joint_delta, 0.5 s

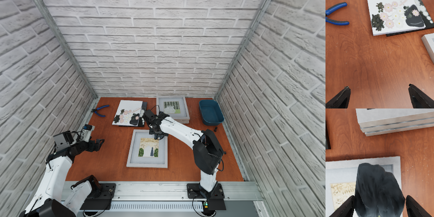R joints 46 109 88 -56 16 51, 318 -44 112, 34 -4 -94, -12 -99 0, 74. L joints 29 54 31 -30 28 31, 255 351 123, 69 -15 -71, -21 -98 0, 83. Camera -45 -57 802, 63 -1 -78, 0 -100 1

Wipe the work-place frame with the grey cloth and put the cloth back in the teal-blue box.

R593580598451543627494 L500500500500500500499
